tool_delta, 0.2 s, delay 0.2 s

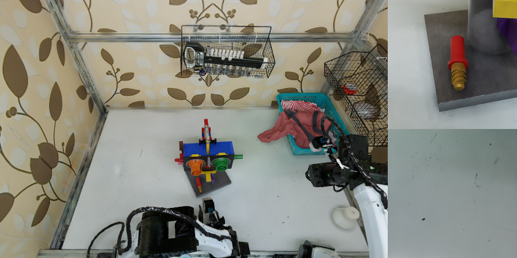R 386 679 353, -6 88 46, 99 0 12, 31. L 27 838 302, -20 34 92, 98 3 21, 27. Camera 893, -1 78 63, 100 2 0

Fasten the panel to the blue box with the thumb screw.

R500500500500500500501 L503505538500499497501
